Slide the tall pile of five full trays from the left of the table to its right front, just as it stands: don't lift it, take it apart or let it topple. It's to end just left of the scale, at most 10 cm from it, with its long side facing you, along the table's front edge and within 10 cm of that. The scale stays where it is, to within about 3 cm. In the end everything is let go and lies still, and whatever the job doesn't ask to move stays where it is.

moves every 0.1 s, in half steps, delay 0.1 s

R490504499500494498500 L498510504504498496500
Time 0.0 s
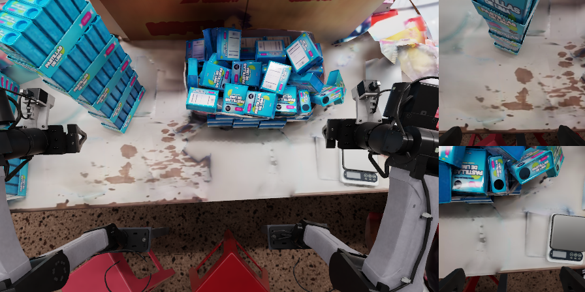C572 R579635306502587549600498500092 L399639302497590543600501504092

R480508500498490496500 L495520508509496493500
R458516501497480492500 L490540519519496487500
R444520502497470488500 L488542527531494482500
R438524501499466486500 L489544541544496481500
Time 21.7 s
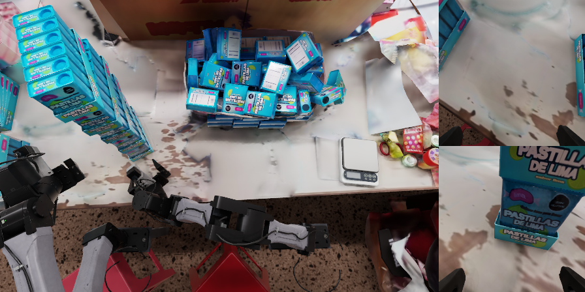C572 R429700295446535576578487561092 L380665283461578549583506556091

R494472548504516520500 L491474507508504497500
R496476550505518518500 L493474508508506497500
R496478546505516518500 L495476508510506497500
R497478538505514516500 L498478506510506499500
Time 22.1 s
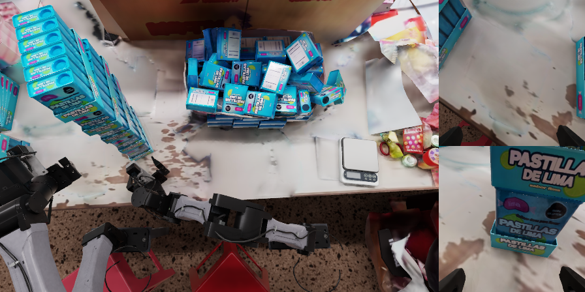C572 R428700298447534577580489560092 L379664283463579548582503558091

R500476530505514516500 L502480506508508501500
R500474528505512516500 L503478508510508503500
R500474528505512516500 L502478506510508503500
R500474528505512516500 L501478508510508503500
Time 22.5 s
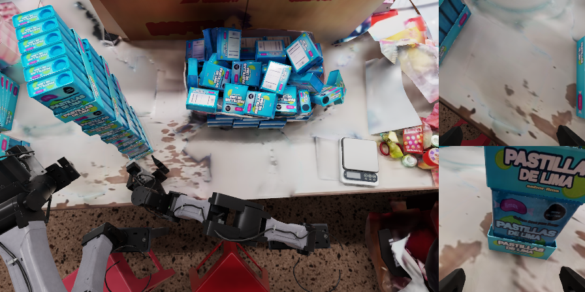C572 R428700299447533578580489559092 L378664283464580548582502558091

R500478524503512514500 L502478506508506503500
R501484516501508510500 L502482506508506503500
R502492506502504504500 L500488504506504502500
L500494502
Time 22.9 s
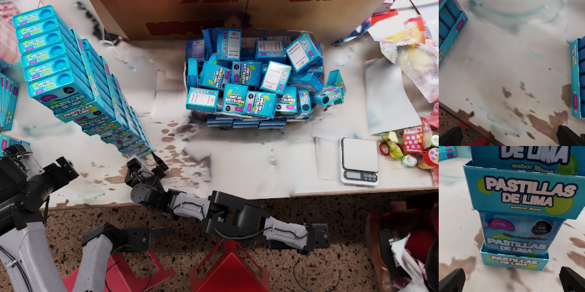C572 R428697302449528581584494555092 L379662283466579551583501555091

hold
R500506498
R500506498
R500506498
R500504498
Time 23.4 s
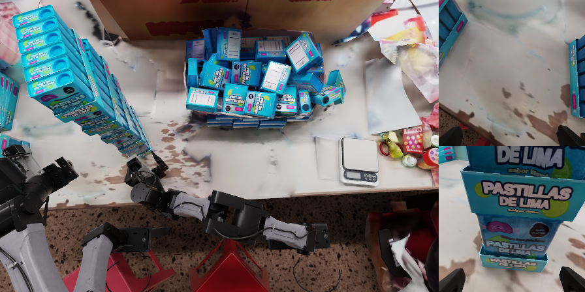C572 R428696302449528582584494554092 L379662283466578552584500555091

hold
hold
hold
hold
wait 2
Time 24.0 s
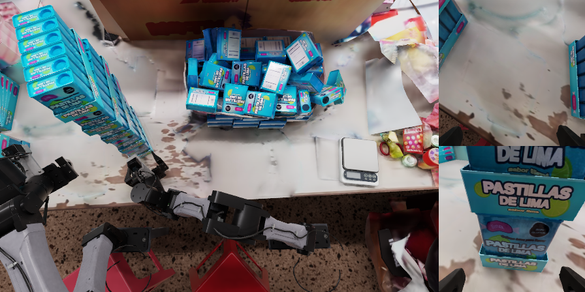C572 R428696302449528582584494554092 L378661284465578552584500555091

hold
R497504508500500500500
R495508518500502500500
R488510531500504502500
R483508539500506504500
R485502533502504504500
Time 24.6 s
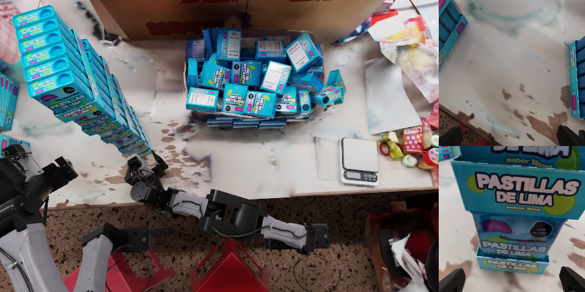C572 R427698306451527583585495552092 L378661284465578552584500555091

R488500527500504504500
R488500519500502504500
R487498519
R488498519500502504500
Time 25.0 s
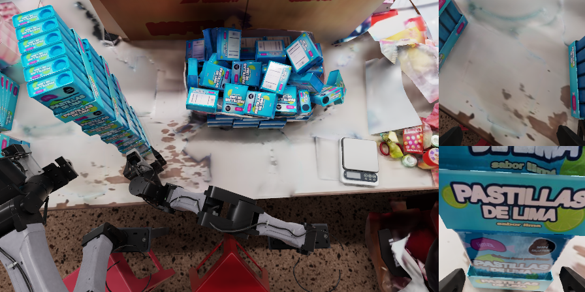C572 R425699309452526584586496551092 L378661284465578552584500555091

R491498515
R489498513
R487500511500500504500
R485500513
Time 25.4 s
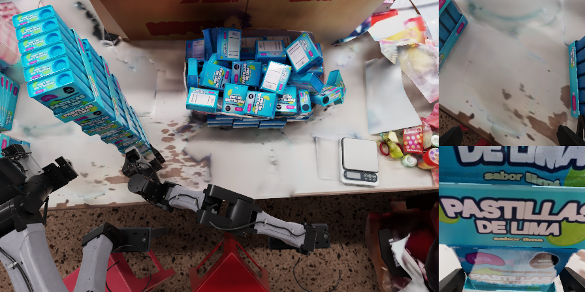C572 R424698311452524584587498550092 L378661284465578552584500555091

R489502509
R493500508
R496500504
R496500504
